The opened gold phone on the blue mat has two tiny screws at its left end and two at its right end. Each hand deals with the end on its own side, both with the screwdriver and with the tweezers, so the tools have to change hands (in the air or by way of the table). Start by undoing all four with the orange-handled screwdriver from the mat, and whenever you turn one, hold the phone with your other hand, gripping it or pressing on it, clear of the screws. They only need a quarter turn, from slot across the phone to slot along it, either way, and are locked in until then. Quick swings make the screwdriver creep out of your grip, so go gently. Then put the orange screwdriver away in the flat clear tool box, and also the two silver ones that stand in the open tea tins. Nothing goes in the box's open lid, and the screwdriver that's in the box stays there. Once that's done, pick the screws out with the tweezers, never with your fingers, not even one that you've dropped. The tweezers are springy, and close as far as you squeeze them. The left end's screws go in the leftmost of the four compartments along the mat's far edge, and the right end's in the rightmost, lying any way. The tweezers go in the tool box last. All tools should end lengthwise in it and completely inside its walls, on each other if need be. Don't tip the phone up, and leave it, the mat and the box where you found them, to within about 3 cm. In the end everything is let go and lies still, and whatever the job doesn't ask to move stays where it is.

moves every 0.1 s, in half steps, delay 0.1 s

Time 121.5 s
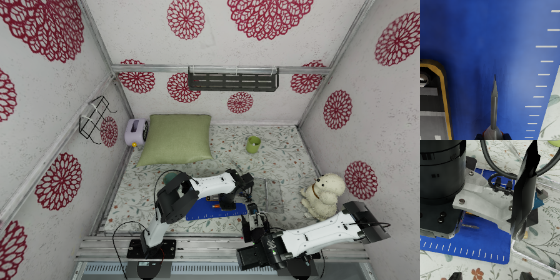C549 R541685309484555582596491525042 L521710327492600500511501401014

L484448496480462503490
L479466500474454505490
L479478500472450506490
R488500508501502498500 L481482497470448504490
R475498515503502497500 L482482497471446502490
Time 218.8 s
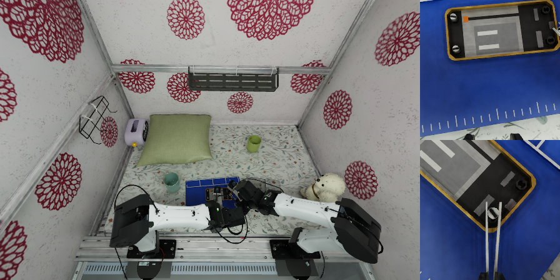C549 R536708331470588536571496570006 L510699319503586551600499495028

R489464520505534503500
R494470547507546504500
R506484567506554500500
R523504581506556498500
R528508586508554498500
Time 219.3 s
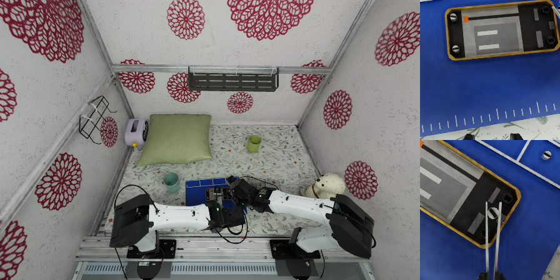C549 R534706336478589541583496555006 L510699319503586551600499495028

R525502574509544502500
R514496567511538503500
R506492560512532505500
R504494559512528505500
R505490546512522505500
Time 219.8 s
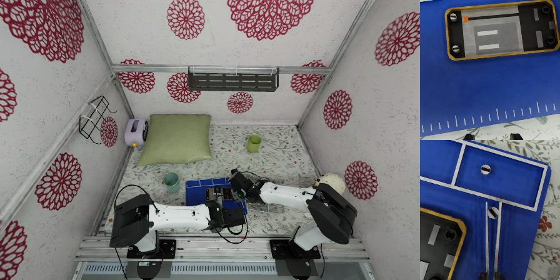C549 R538711346490589544594493534006 L510699319503586551600499495028

R504494536511516503500
R500494531511514503500
R500498531511512503500
R500500529511510503500
R501500525511510503500
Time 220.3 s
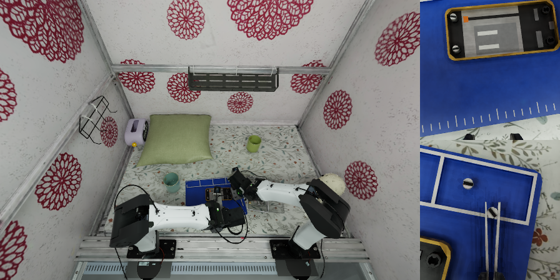C549 R538714349493589545596493528006 L510699319503586551600499495028

R502500520509508504500
R505502517509508502500
R506504513506506500500
R509502510506506500500
R511502509506506498500
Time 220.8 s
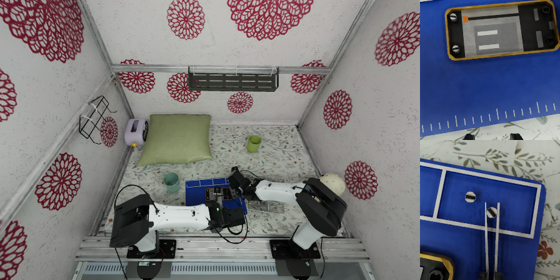C549 R537714351492588547596494527006 L510699319503586551600499495028

R512502507504506499500
R512502507503506497500
R514502506503506497500
R512502505503506497500
R511502503
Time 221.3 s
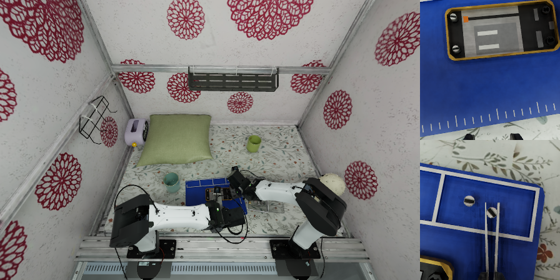C549 R537714352492587549596494526006 L510699319503586551600499495028

R508502500
R506502498
R506502498
R503502497
R503502497
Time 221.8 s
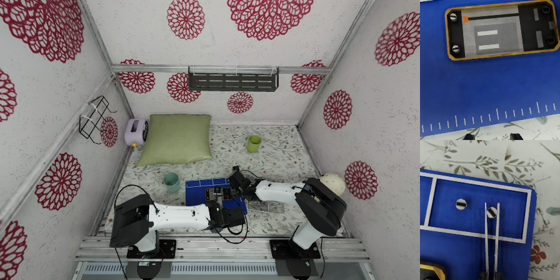C549 R538714353493586550597493524006 L510699319503586551600499495028

R501502498
R501502498
R501502498
hold
hold
hold
hold
R501502498
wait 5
R501502498500500500522
R501502498500500500522
R497502497498498501513
R492502494497496503500
R492502494
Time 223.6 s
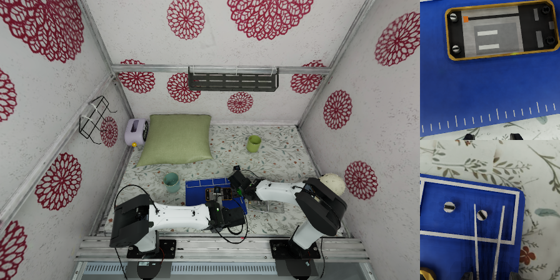C549 R540714353496586551597491522027 L510699319503586551600499495028

R492502494
R489492497500496506500
R487480499503498510500
R487470499505498511500
R490462501508498512500
R493454506511500511500
R493446512516500512500
R491444519518502514500
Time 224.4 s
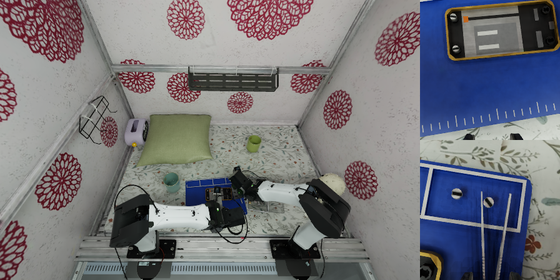C549 R539713351492587548597495525027 L510699319503586551600499495028

R491448519518502512500
R502446520517504508500
R512444522514504506500
R534428526514506506500
R552416529514508504500
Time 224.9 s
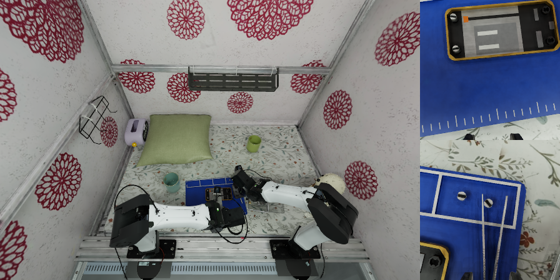C549 R540709351490586550597498524027 L510699319503586551600499495028

R551420527511506503500
R553420525511504501500 L508500506
R553418525510504499500 L514500515500496500500
R558406529511504501500 L520498521
R561400533513504501500 L536498540501492498500
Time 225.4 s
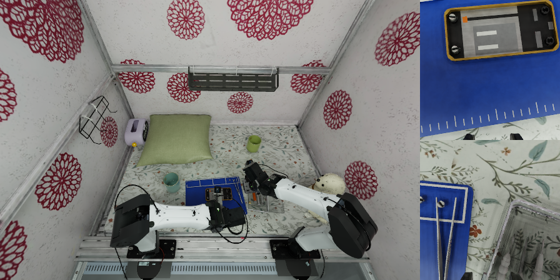C549 R553700352493587549598498519027 L510699319503586551600499495028

R565404532513504501500 L546498554501490498500
R568412527512502499500 L555498562501488496500
R569418524510502497500 L562498568501488496505
R569420524512502497500 L563498570500488494505
R568422527512502497500 L565500571501488496500
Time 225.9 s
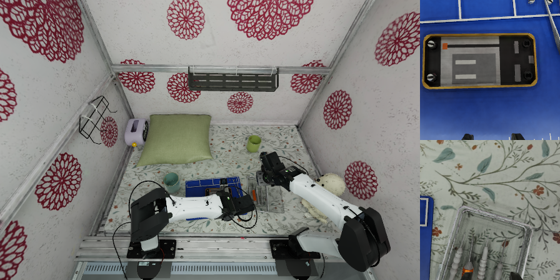C549 R567689355496588547599498513027 L519698329501585552600497504031

R550432523513500496500 L548502553499492498500
R553430525513500496500 L546504552499492498500
R559428525513500496500 L544506554498490501500
R570420528515502496500 L551506565498488499500
R556428528515502496500 L539510551498490501500
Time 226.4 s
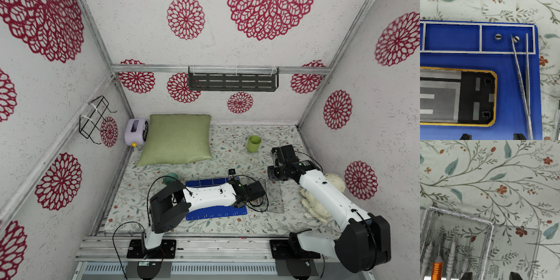C549 R580683357499589545600497509027 L531697342500585553599493511033

R546434524515498496500 L525514539496490501500
R541440522513498496500 L516518527497492503500
R542442524513500496500 L518518526496492501500
R540444524515500494500 L513518525496492501500
R531450522513500494500 L510518522496492501500
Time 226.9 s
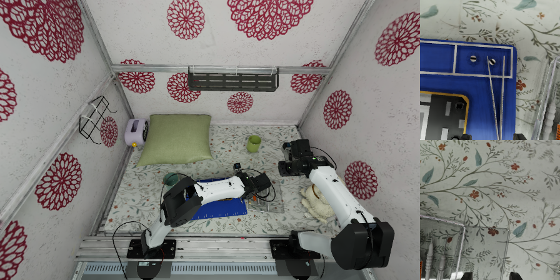C549 R590677359500589545600497506027 L537698349499585553598492515033

R525456522513498494500 L509516518498494501500
R523458523513500494500 L506518513498494501500
R523458523515500494500 L503518510
R523456525515500494500 L503518510
R525454524515502494500 L503518512
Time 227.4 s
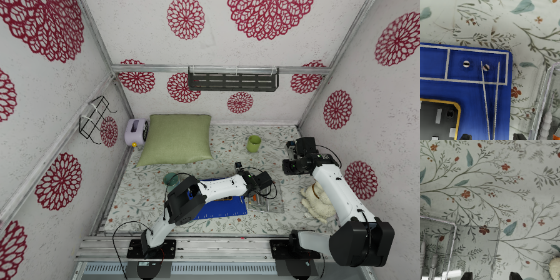C549 R593676359501590544600496506027 L539699351498585553598492517033

R523454525515502494500 L504518513
R517458524515500494500 L503516512
R512462522515500496500 L503514510
R510464522515500496500 L505510509
R510464522515500496500 L505510509
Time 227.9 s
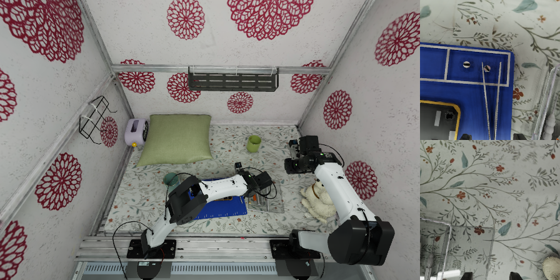C549 R595674359501590544600496505027 L539701351497585553598493518033

R510464522515500494500 L505510509
R510466520515500494500 L505510509
R508476514511502495500 L502510508
R507484510507502496500 L502506506
R506488507506502498500
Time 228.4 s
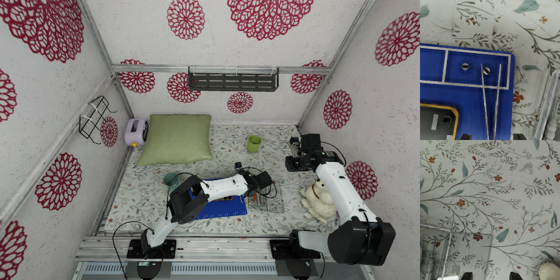C549 R596671361501588547600495506027 L539702352496585552598493519033

R504490505
R502494501
hold
hold
hold
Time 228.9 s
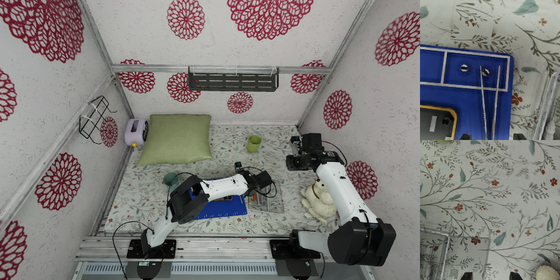C549 R596670362502587549600494505027 L539702353496585553598492519033

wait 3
L500508500499500502500
L498514501
L497528503496500507500
L495536504496500509500
L495534504496500509500
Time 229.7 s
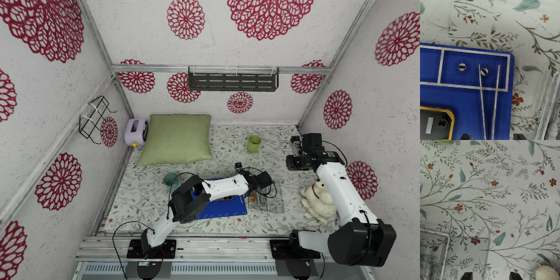C549 R596670362502587550600494505027 L540704353495585552598494519033

L493530504496500509500
L495520504498502507500
L495516505497502505500
L495518504498502507500
L497518503498502507500
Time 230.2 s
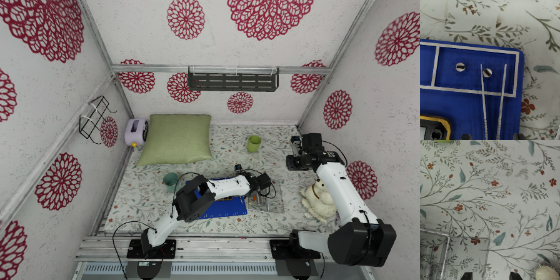C549 R596670362502587550600494505027 L539710354492586550598498520033

L496518501498502507500
L494518502498502507500
L494512502498502507500
L494506502
L494502500
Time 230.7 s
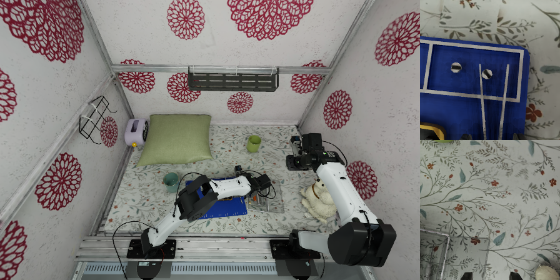C549 R596670362502587550600494505027 L540714354490587549598500521033

L491500498
L491502498
L491502498
L493500498
L493500498499502504477
L493500498499502502477
L496500499501502502487
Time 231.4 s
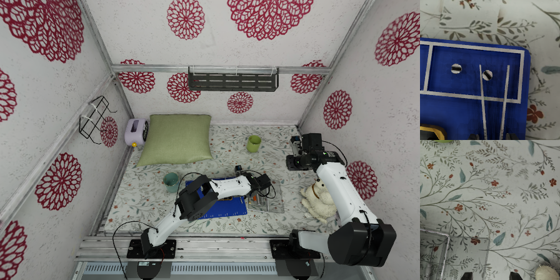C549 R596670362502587550600494505027 L539714354489587549598501520017

hold
hold
hold
hold
hold
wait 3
